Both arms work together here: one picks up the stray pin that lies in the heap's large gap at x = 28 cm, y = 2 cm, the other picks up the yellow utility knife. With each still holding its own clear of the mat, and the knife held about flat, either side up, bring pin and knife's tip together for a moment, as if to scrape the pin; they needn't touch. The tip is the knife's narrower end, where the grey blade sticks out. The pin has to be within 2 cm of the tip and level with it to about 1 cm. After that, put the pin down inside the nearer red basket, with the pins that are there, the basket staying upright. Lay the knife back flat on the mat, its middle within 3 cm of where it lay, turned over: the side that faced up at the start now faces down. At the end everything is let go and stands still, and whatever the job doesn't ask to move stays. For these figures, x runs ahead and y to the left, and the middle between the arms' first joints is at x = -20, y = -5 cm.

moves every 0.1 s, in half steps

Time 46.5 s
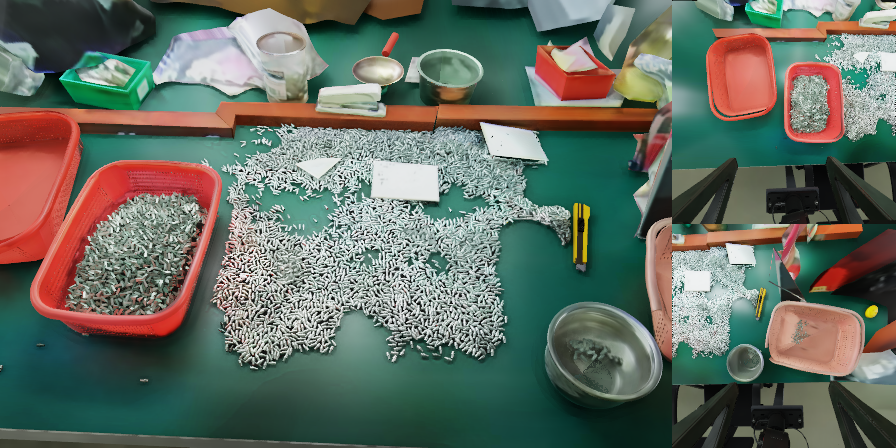C550 R617594343500590544600504492092 L399595356503588548600499496092

R494508509498502500500 L515508507500498500500
R489516518496502501500 L530516515500496500500
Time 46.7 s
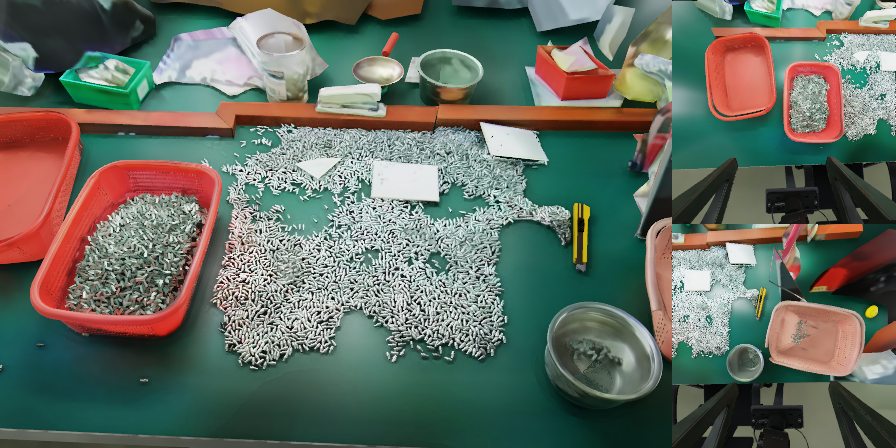C550 R616595343500590543600504493092 L400596357504588548600498495092

R480532537489504502489 L558530528502492500489
R475546553486508502489 L573538536504484501489
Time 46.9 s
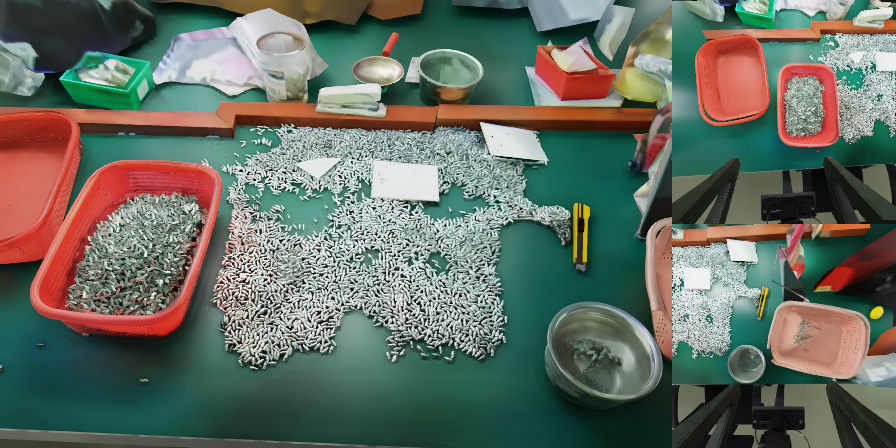C550 R614597347499591541600504494085 L407599360505588548600498494085

R469558564481512503486 L585548540504478499486
R466562570479516503491 L586552544504472499491
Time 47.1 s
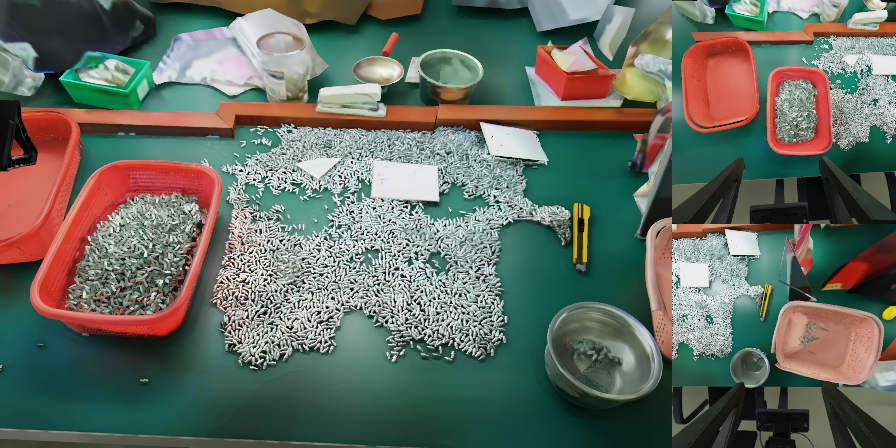C550 R611603352498594535600505493076 L415603363505587550600498495076

R466562573478518500486 L588556547502468500488
R465556579482518501490 L587560549500468500491
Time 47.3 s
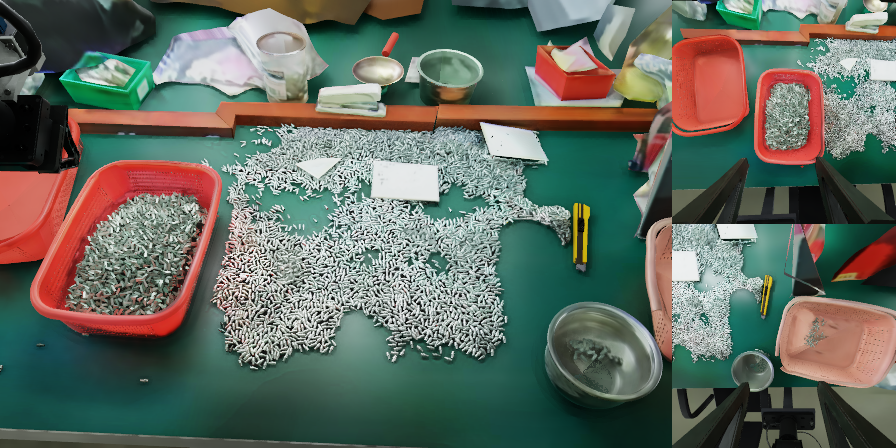C550 R607610358498597525599505490067 L425608367503587550600498499068

R466546584486520500486 L587558551504468501487
R466544584488520500490 L587556553506468501491
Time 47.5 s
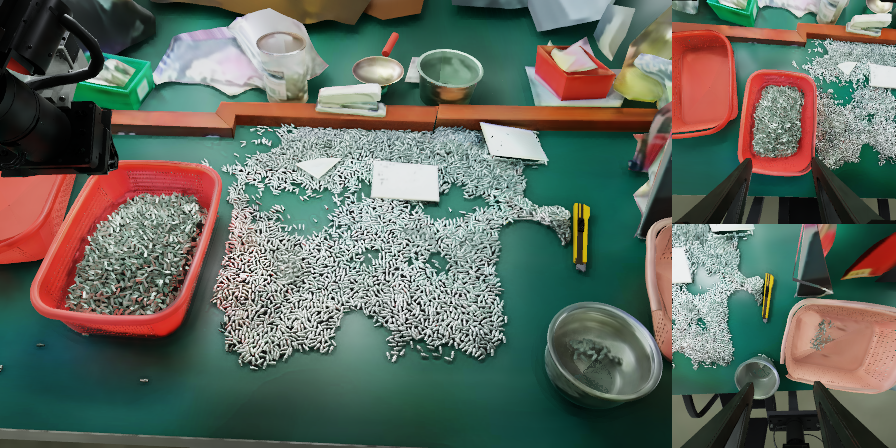C550 R604616364498598520599504487059 L433613371500587550600497504060

R464546583488518500486 L589554551506468501488
R463550581486518500491 L589552553506468501491
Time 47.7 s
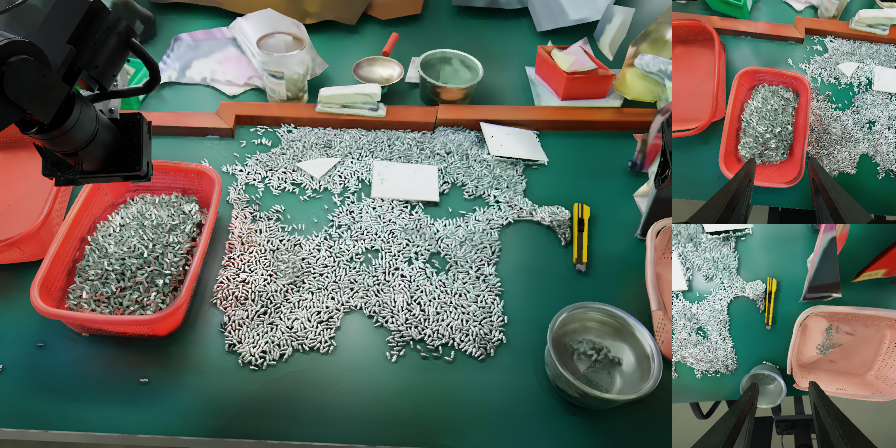C550 R601621371499599515599504483050 L441620374496588548600499509052

R466556573484516501488 L594542560510470500487
R467560568486516502492 L597530564517472497491
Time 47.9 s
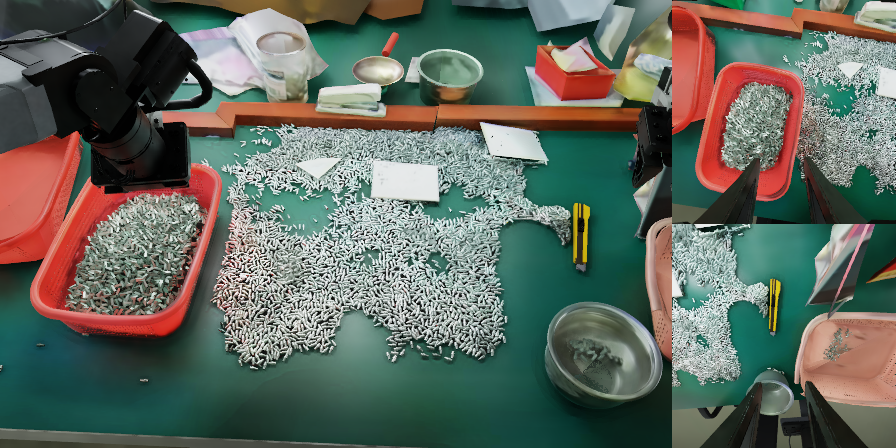C550 R598627377499600509598503480043 L450626379493588547599500514044

R475568557488514500490 L599528565517472497487
R476572547490512500494 L599530563515474496491
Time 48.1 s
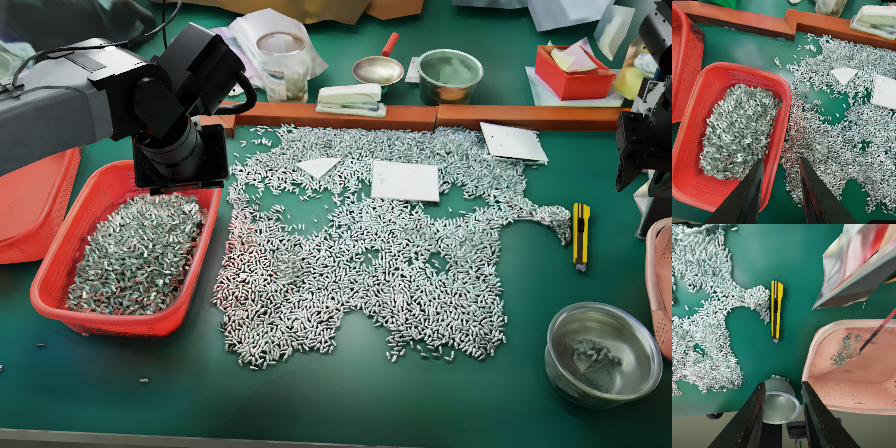C550 R596634381499600504597502477037 L458631383491587548598500519036

R482576534492510501494 L601536563515476496489
R485578530496508501500 L600542561515476496493
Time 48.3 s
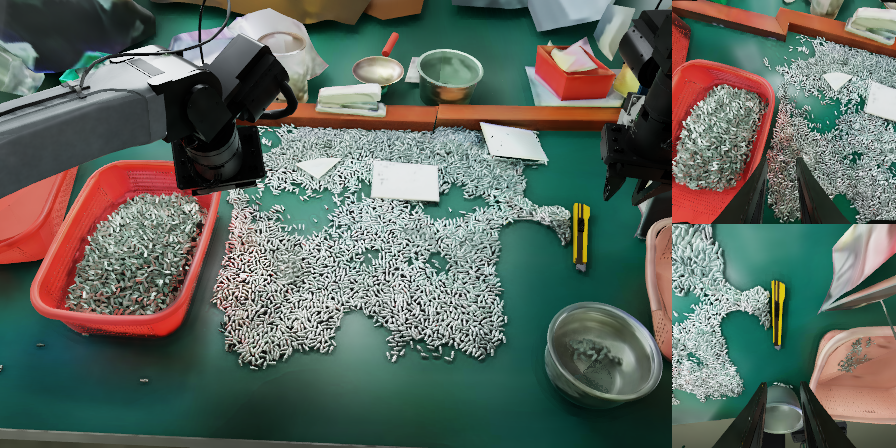C550 R595640384499600502597501475034 L467636388489586549597499524029

R489578518496506501495 L598548558514478498492
R489586506489506502500 L595554554512480498495
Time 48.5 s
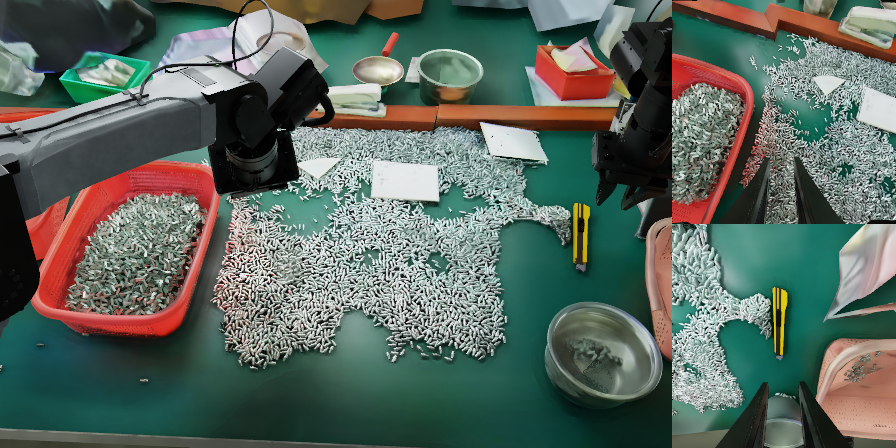C550 R594646386499600502597501474031 L475641392487586550596498528025

R490574500490504500500 L591560551510482500494
R492560501492504501500 L591562551510484500500
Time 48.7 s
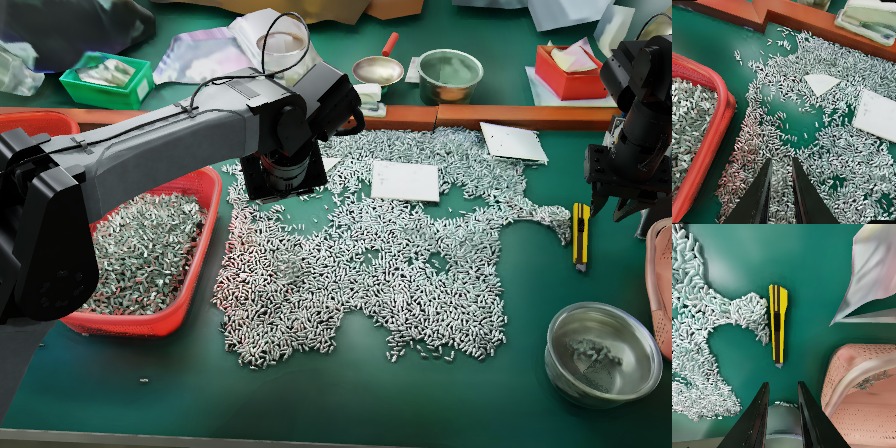C550 R594651386500600499596500473030 L483648396485585550595499531021

R492534499 L574566542510486500500
R494518501 L557568534512490498500
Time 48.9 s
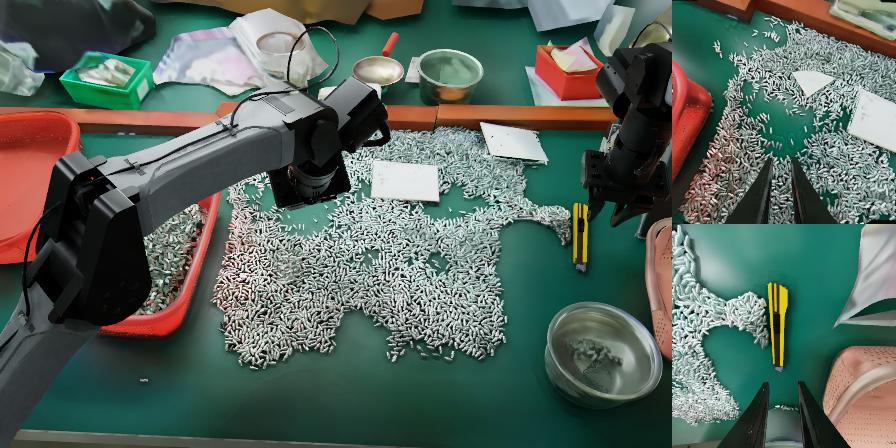C550 R594653386500600498596500473030 L489655399484585550594498533020

R494512499 L529556519510492500500
R494512501 L516540513510494500500
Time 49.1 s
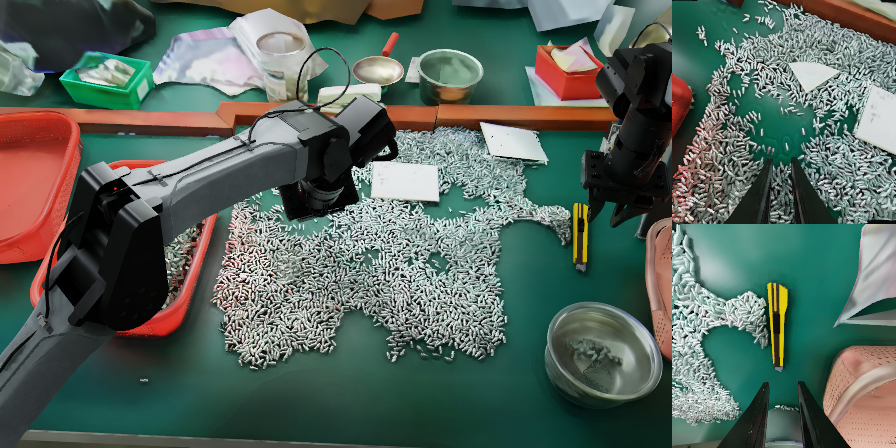C550 R594653386500600498596500473030 L491661401484585551594497535020

R494512501 L509516509508496499500
R494512501 L502510500506498503500
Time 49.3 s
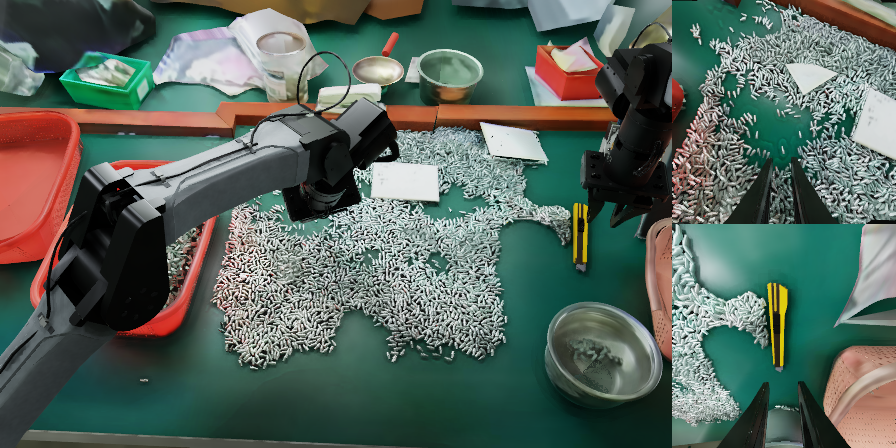C550 R594654386500600498596500473030 L492662401484584552593496535020

R494510501 L500506500505498505500
R496508499 L500502498503498505500
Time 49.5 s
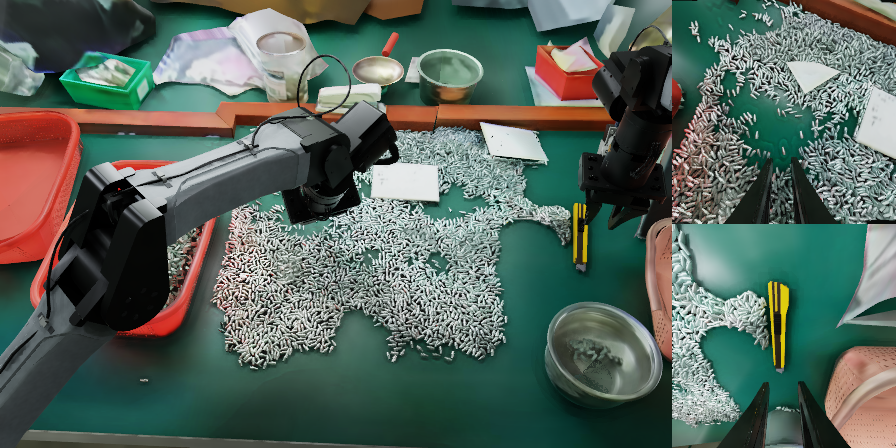C550 R594654386500600498596500472030 L491663401484584551593496535020

L502498500506498503500
hold
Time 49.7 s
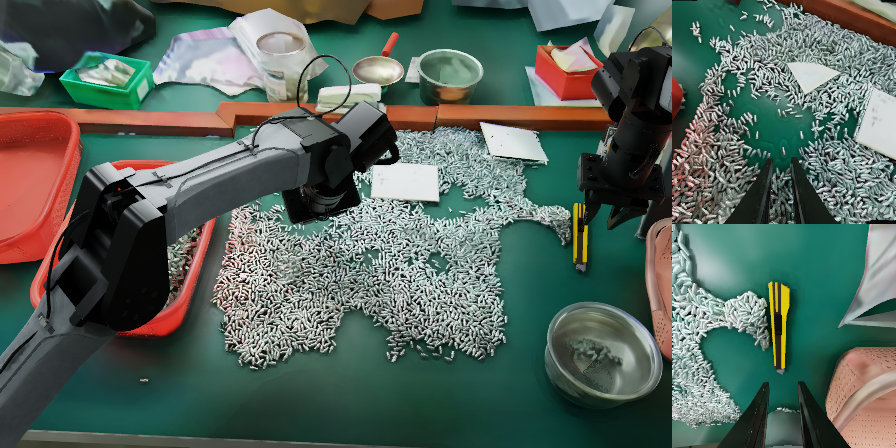C550 R594655386500600498596500472030 L491662401484584552593496536020

hold
hold
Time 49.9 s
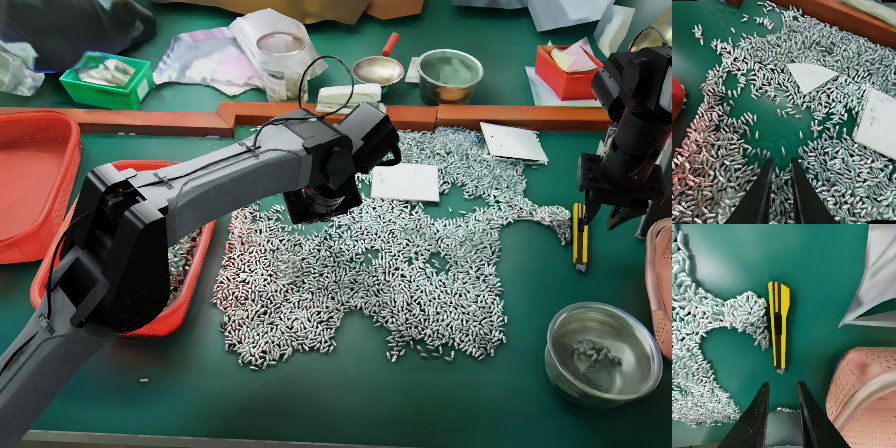C550 R594655386500600498596500472030 L492662401483583553593497536020

hold
hold
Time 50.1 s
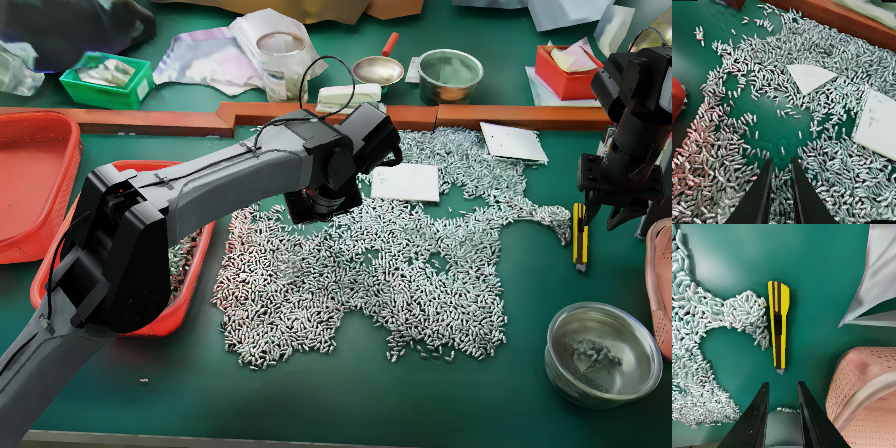C550 R594655386500600497596500472030 L492662401483583553593496536020

hold
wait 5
R500516502 L502512500
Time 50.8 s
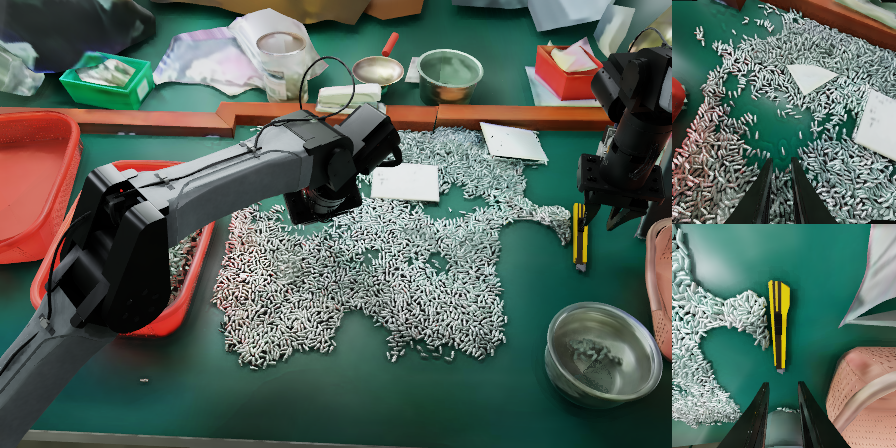C550 R593655386499600498596500472030 L492662401483583553593496536020

R498534502 L502522502
R496552499 L502532502
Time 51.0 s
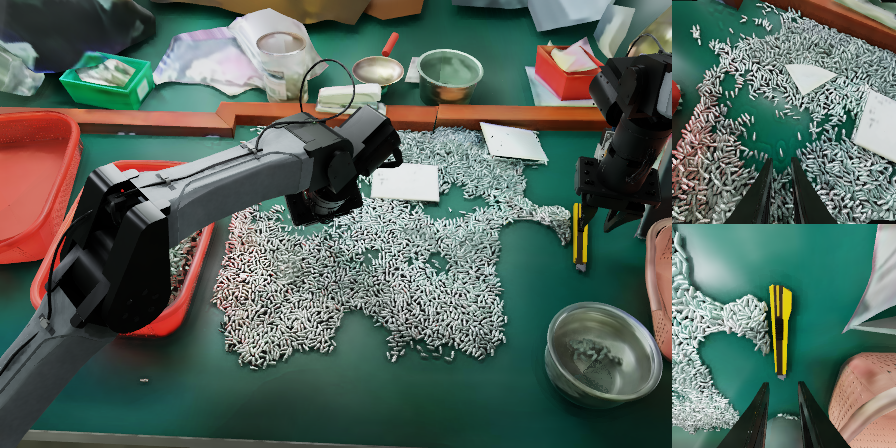C550 R593658386499600499596501472030 L492663402483582554593495536020

R495562495 L500538502
R495556495 L500538500
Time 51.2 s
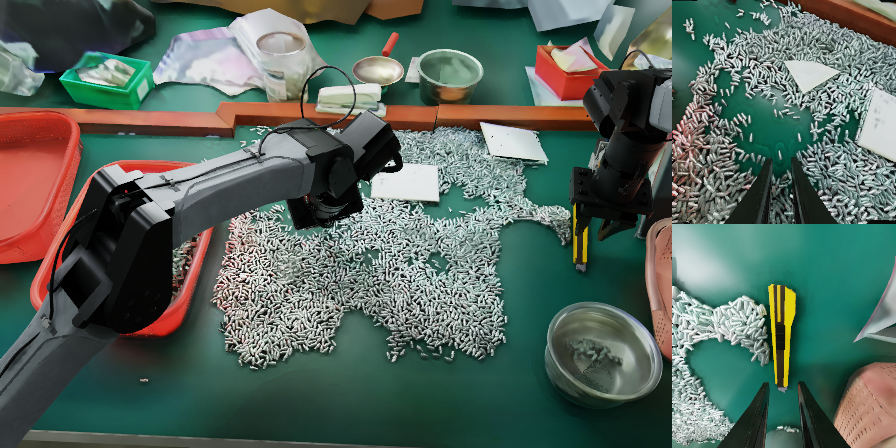C550 R593663386499600499596500472030 L492666402483582554593495536020

R497544493496502499500 L498534500
R499530496 L498526500
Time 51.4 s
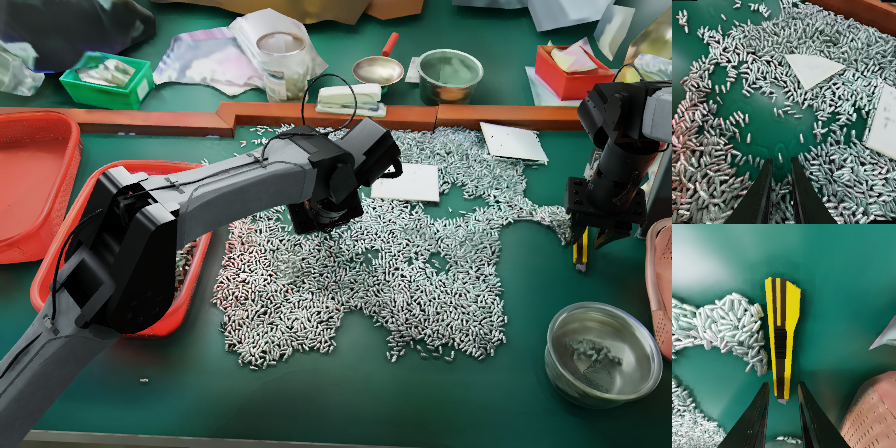C550 R593667386499600498596500472030 L492668402483583554593496536020

R500524498 L498522500
R500516498 L498520500
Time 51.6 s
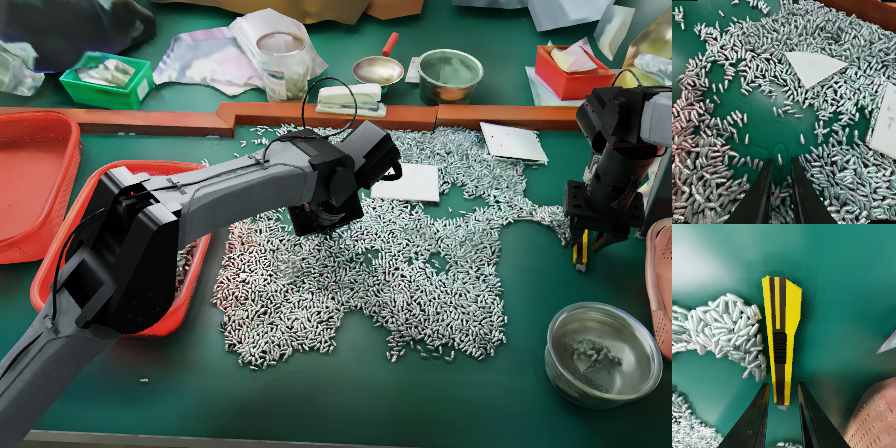C550 R593668386499600498596500472030 L493669402483583554593496536020

R500510498 L496522497
R500506498 L496518497
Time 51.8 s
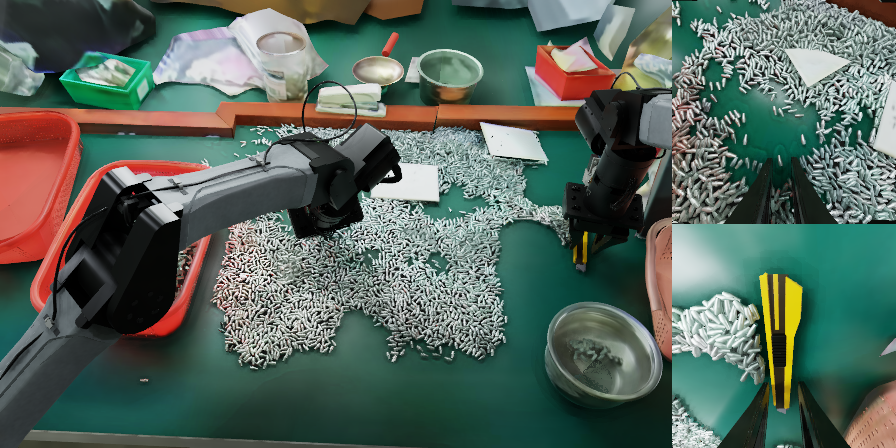C550 R593669386499600498596500472030 L493670402483582554593496536020

L496512497
L500506500
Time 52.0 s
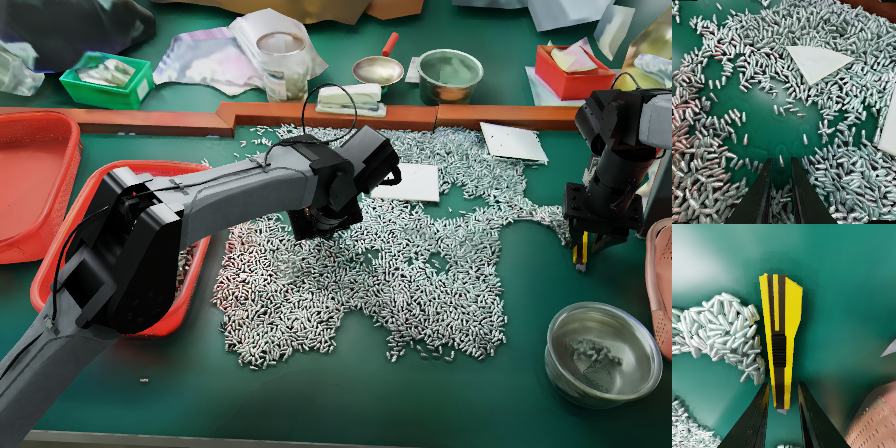C550 R593669386499600498596500472030 L492671402483583554593496536020

L500506500
L500504500
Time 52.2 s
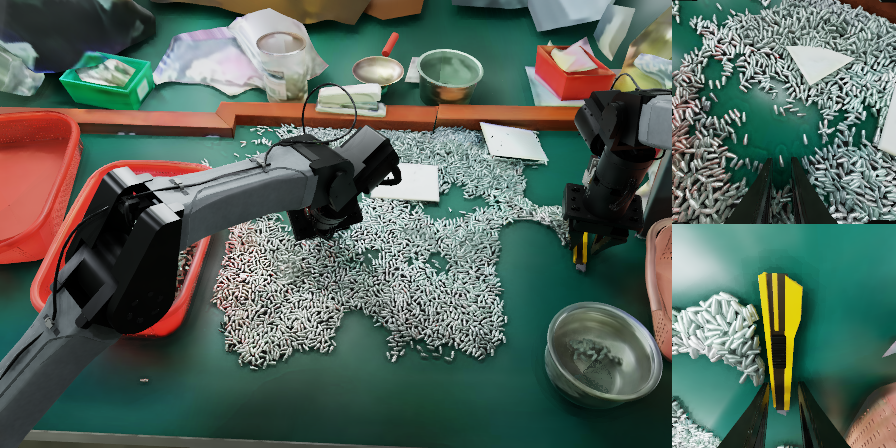C550 R593669386499600498596500472030 L492671402483583554593496536020

L500504500
L500504500
L500504500
L500504500
L500504500
L500504500
L500504500
L500504500
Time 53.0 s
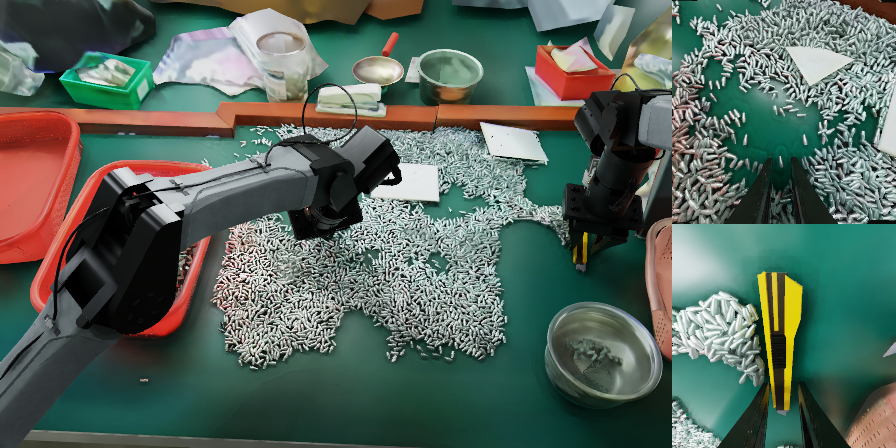C550 R593669386499600498596500471030 L492671402483582554593496536020

R500500500500500500470 L500504500498500500480
R500500500500500500470 L500504498498500500480
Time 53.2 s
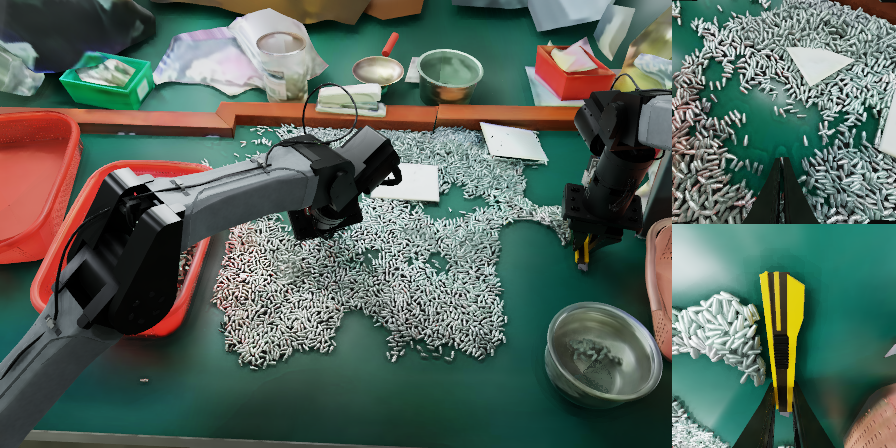C550 R592669386499600498596500472017 L492671402482582554593497536004

R500500500500500500483 L500504498498502500495
R500500500500500500483
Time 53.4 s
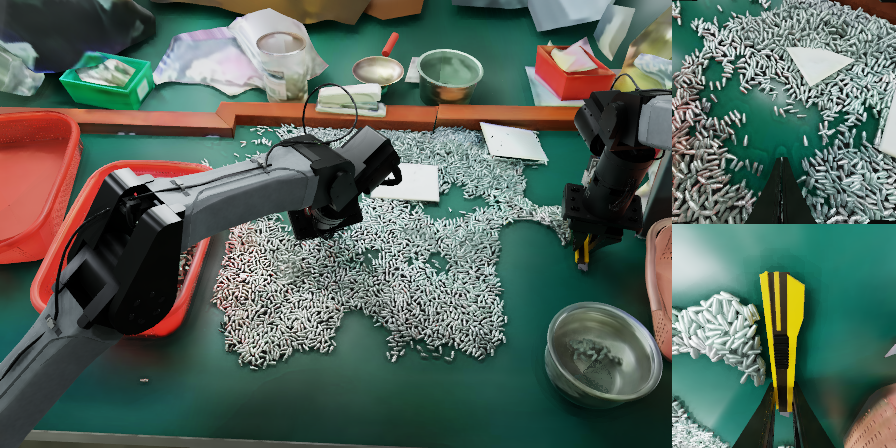C550 R592669386499600498596500472017 L492671402482582554593497536003

R500500500500500500483
L500504498
R500482500 L500488498
R500466500 L500470498
R501444504 L503444496500504498498
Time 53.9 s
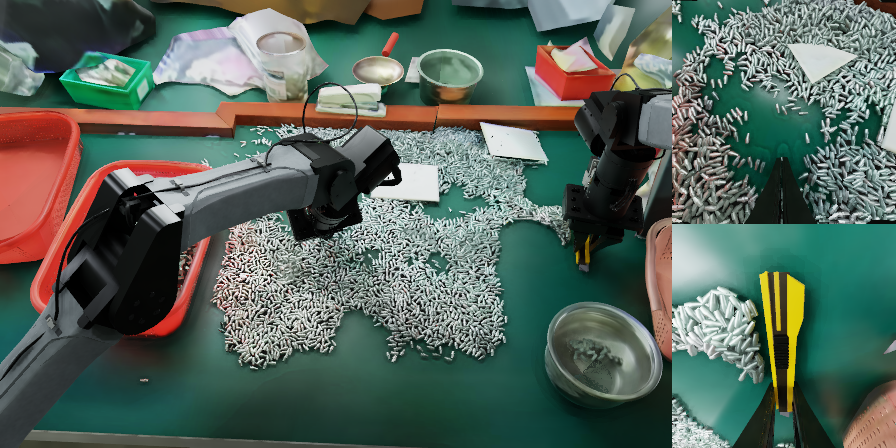C550 R593669384499600495596499472017 L492671401482584552593498536003

R501422508 L508416499507506495498
R498414522510500502490 L512402502511510494498
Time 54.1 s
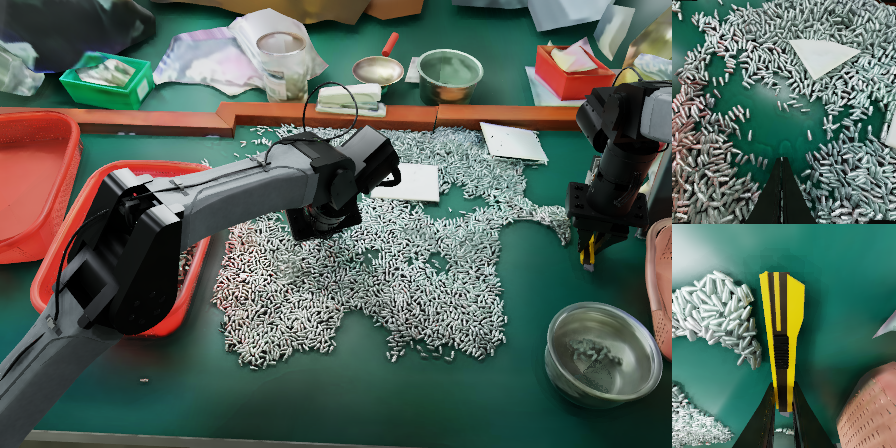C550 R593666383500600492596498472017 L492671400482584551594499535003

R498414526514500502490 L514386500515514492498
R498432524514500500490 L512388500515510492498
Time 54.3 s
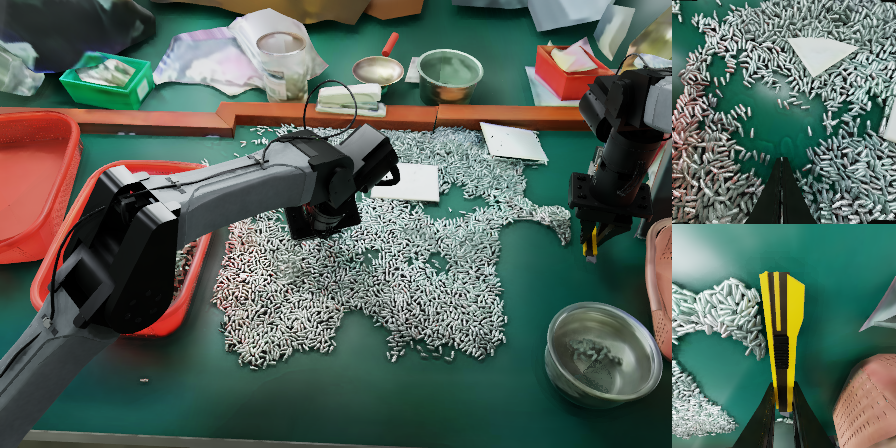C550 R593662384500600492596498472017 L492669399483585551595500533003

R499446520514500500490 L514394504515508492498
R499452518512500502490 L511410506515504492498
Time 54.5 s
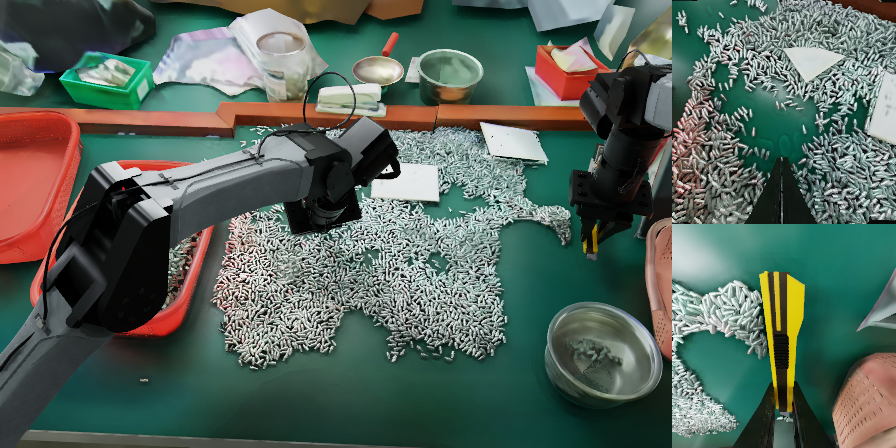C550 R593662384500600493596498472017 L492667399484584551595499531003

R499454516512500502490 L509420506513504494498
R499454518514500502490 L509420506513502494498
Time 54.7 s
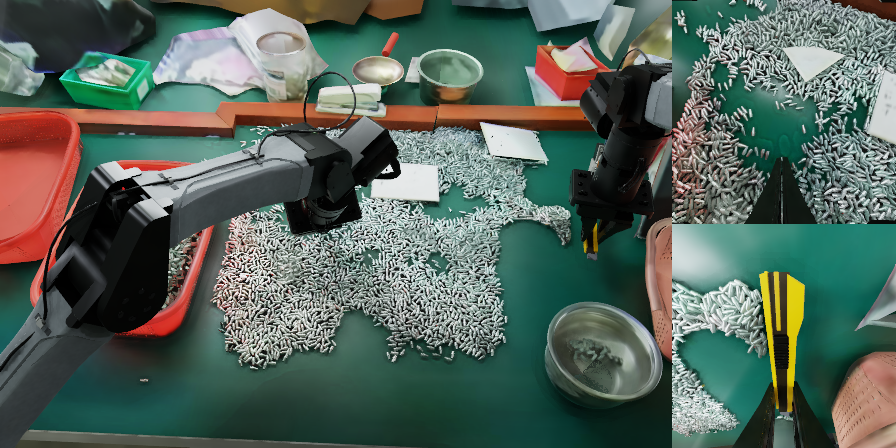C550 R593661384500600493596498472017 L492667399484584551595499531003

R499456518512500500490 L509420508515502494498
R499458516512500500490 L507424507515502494498
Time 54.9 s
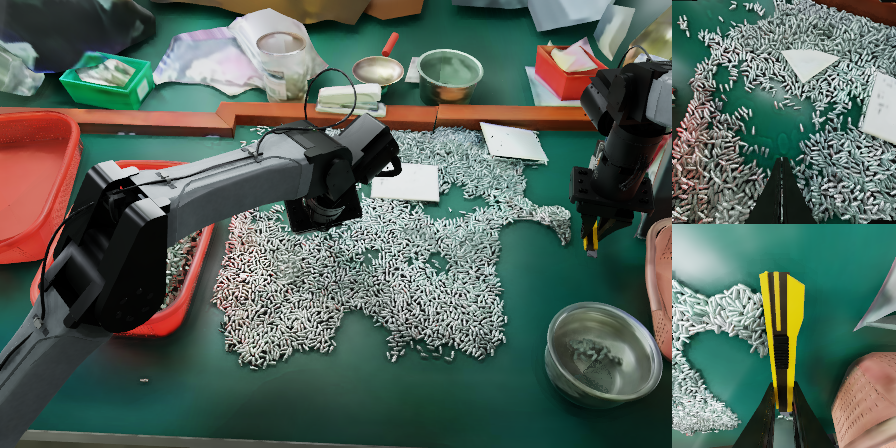C550 R593660385499600494596499472017 L493664399485584553595498530003

R500464512510500502490 L505434509513500494498
R499478506506500501490 L501460508509500497498
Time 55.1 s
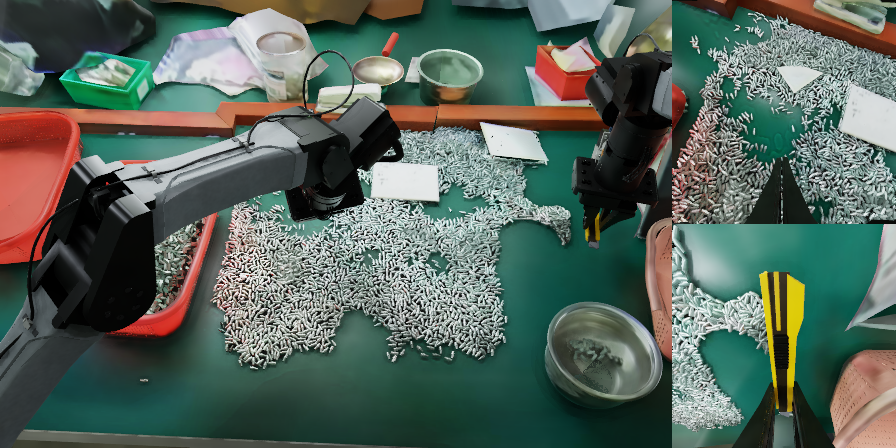C550 R592656386499600498596500472017 L494657400488582556595494529003

R500492502 L497492506
R500504498 L498510502
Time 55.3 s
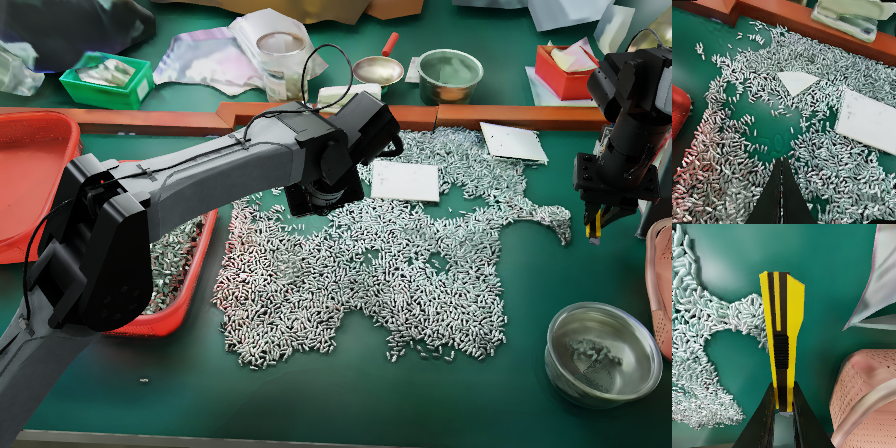C550 R592655387499600498596501472017 L494655400488581557595494529003

R500506498 L498512502
R500506498 L500512502
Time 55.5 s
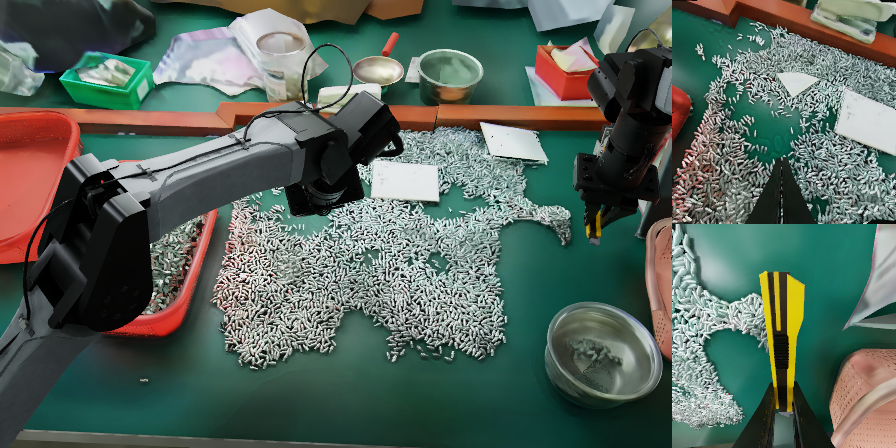C550 R592655386499600498596501472017 L494655400488581557595494529003

R500506498 L498512500
R500506498 L498512500
R500504498 L498512500
R500504498 L498512500
R500504498 L498512500
R500504498 L498510500
R500504498 L498510500
R493490495500504500490 L501498492502504500498
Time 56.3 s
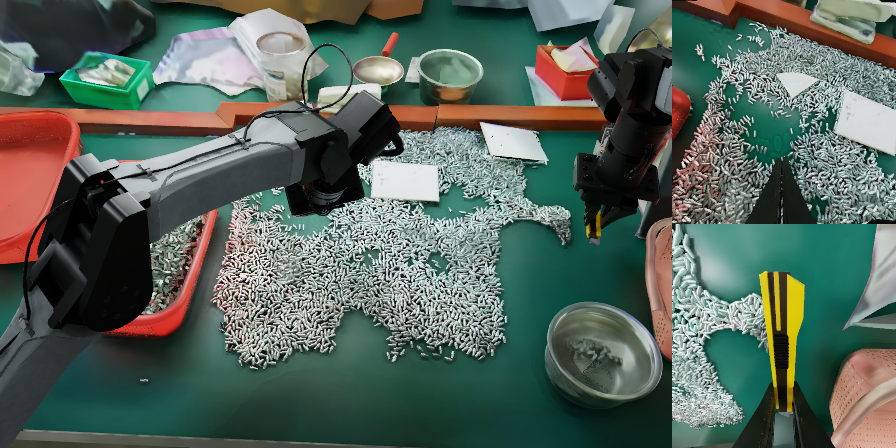C550 R592655386499600498596501471017 L494656401488581558595493529003

R485476490500508500490 L505484483504510501498
R465450478500518500490 L511454455512526500498
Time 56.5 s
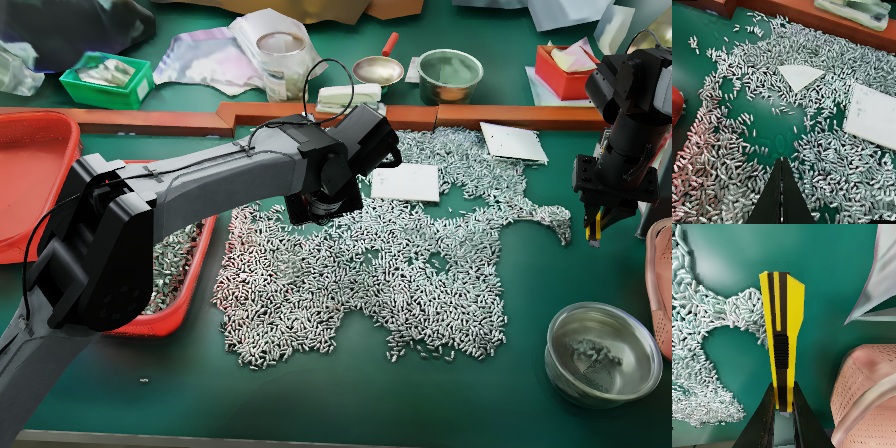C550 R591655384499600495595499469017 L493661399488581557596496527003

R446424473504524501490 L526404437522540491498
R422408469510536502490 L537380411532558489498
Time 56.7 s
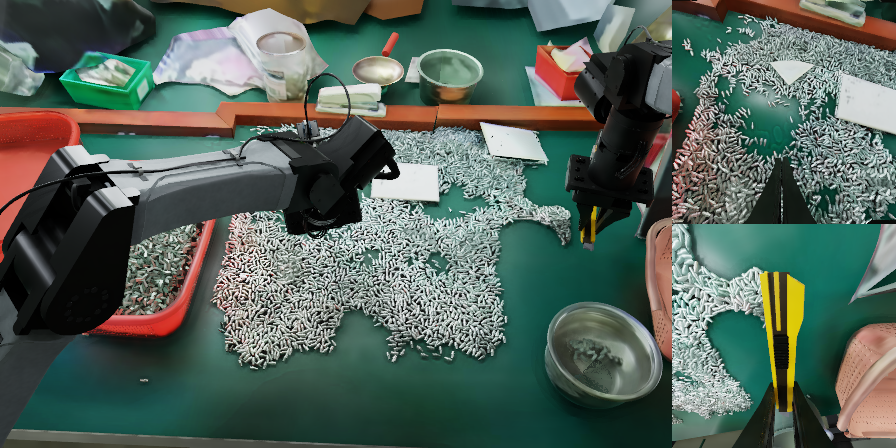C550 R587651381500600493594498465017 L496656394497577564598490516003

R409408463512544500490 L541390395536568488498
R402428454510552502490 L536430378533574495498
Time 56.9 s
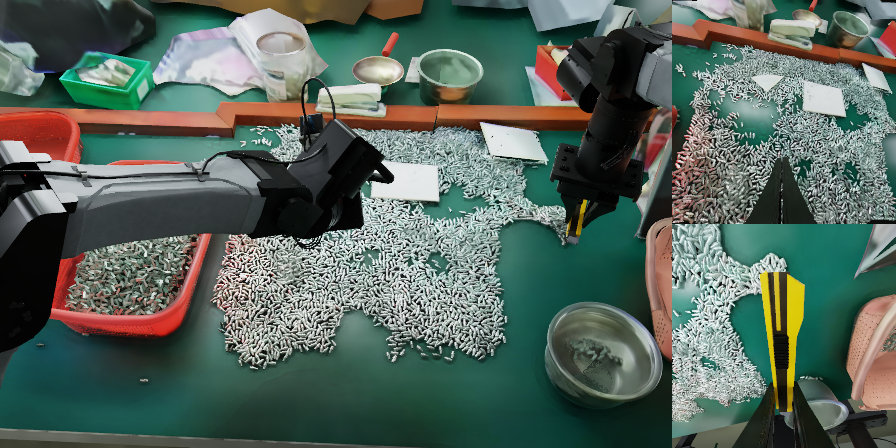C550 R579644377500600496590499457017 L500646387514567573598482498003

R399446447506556501490 L535464372530578503498
R400464441504558501490 L535476370532580505498
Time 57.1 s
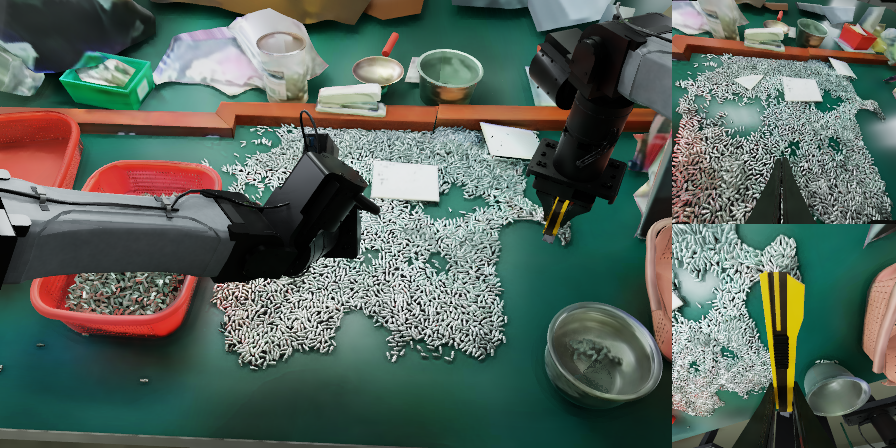C550 R570639373499600499585500447017 L503644377529560575596482478003

R399478433500560500490 L539472371534580503498
R400488429500560500490 L543466371534580501498
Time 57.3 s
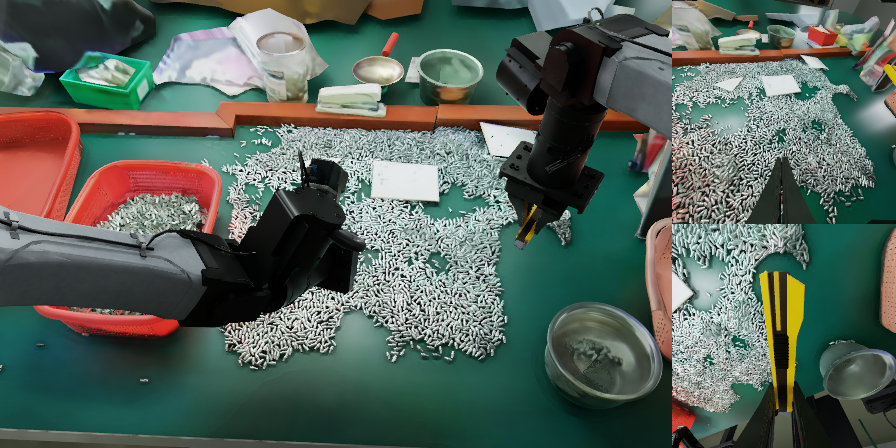C550 R560637368499600500578501437017 L506643367544552574589484458003

R400494427498560500490 L545464370536582502498
R408496430498558500490 L552468379535578500498
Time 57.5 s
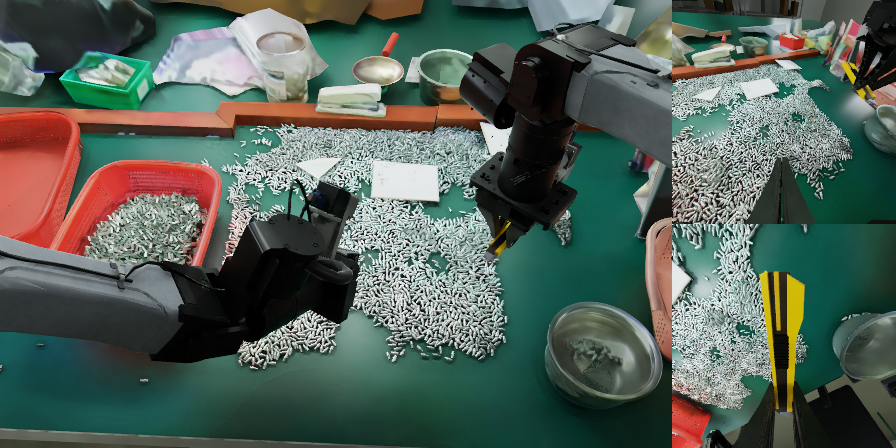C550 R551637362499600500570501429017 L509640357558544569580488441003

R415496436498554500490 L561470386535576500498
R437496451498546500490 L572476416526562500498
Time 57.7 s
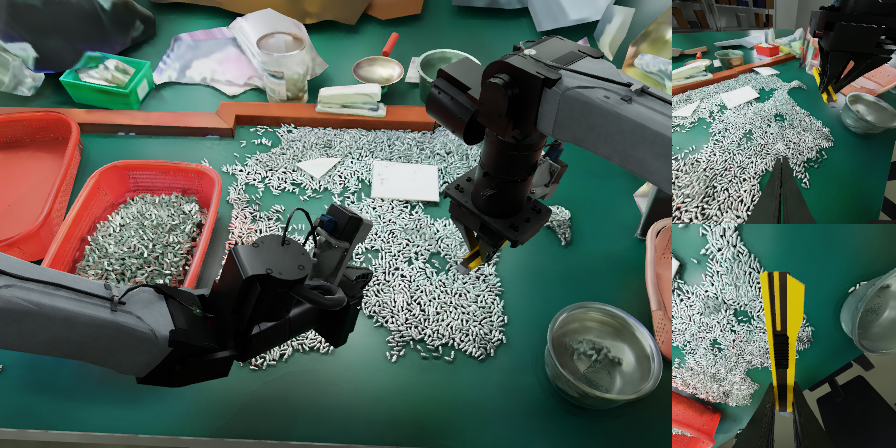C550 R544637357499600499562500422017 L514639350569538562569493428003

R455494466500538500490 L578480444520548501498
R476494486500528500490 L572486467512534500498
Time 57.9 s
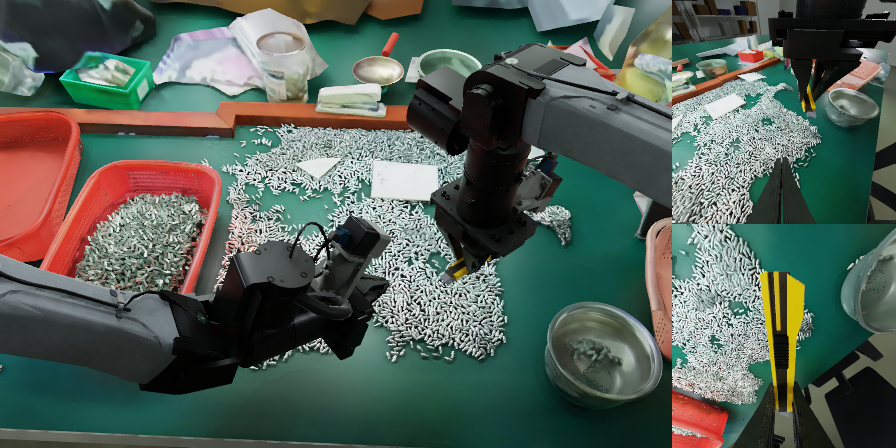C550 R541637354499600499557499418017 L517638346574536557562496422003

R490496496500518500490 L570488483509526497498
R498500502500510500490 L551482488505518495498
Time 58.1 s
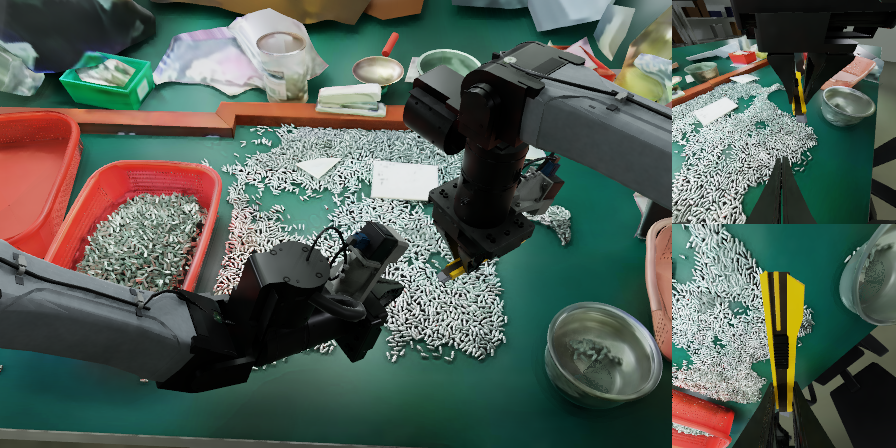C550 R540636353499600499552500414017 L522639346577536554558499418003

L534480487503514494498
L525480486501510494498
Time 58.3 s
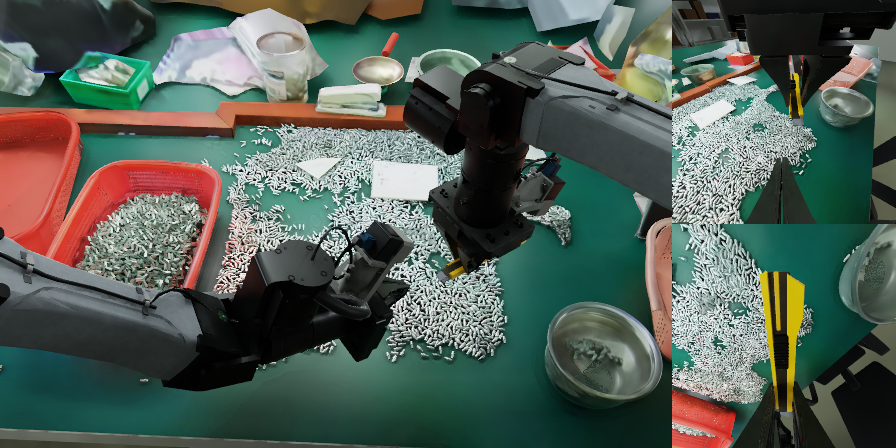C550 R540636353499600499551500414017 L523639346577535553557499418003

L522482487501510494498
L522480489501508494498
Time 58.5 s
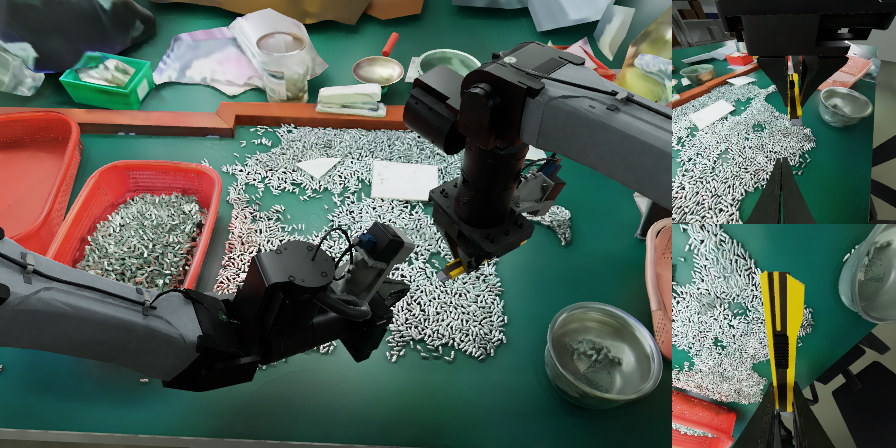C550 R540636353499600499550500414017 L523639345578535552556499417003

L522482489501508496498
L516486490501508496498
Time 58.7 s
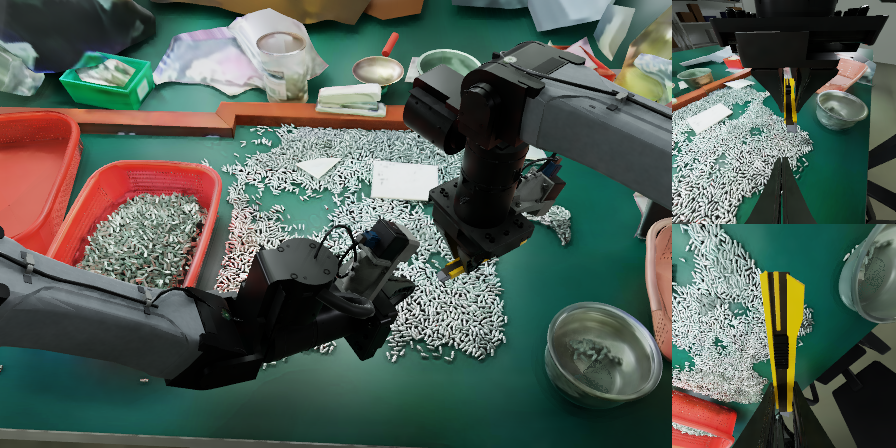C550 R540636353499600499550500413017 L525637345579534551555499416003

L509494493
R500504500 L503500496
